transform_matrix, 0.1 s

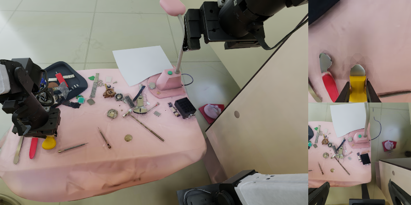R 277 -173 318, 48 0 -88, 2 -100 1, 92. L 263 234 22, -1 0 -100, -2 -100 0, 23. Camera -1 12 531, 55 -18 -81, -17 -98 10
right matrix: 0.876 0.015 0.481 0.277 0.016 -1.000 0.003 -0.173 0.481 0.006 -0.876 0.318; gripper: 0.092
left matrix: 1.000 -0.018 -0.012 0.263 -0.019 -1.000 -0.001 0.234 -0.012 0.002 -1.000 0.022; gripper: 0.023

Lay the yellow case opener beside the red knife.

right matrix: 0.876 0.015 0.482 0.277 0.016 -1.000 0.003 -0.173 0.482 0.005 -0.876 0.318
left matrix: 1.000 -0.018 -0.018 0.262 -0.018 -1.000 0.000 0.233 -0.018 0.000 -1.000 0.020; gripper: 0.000
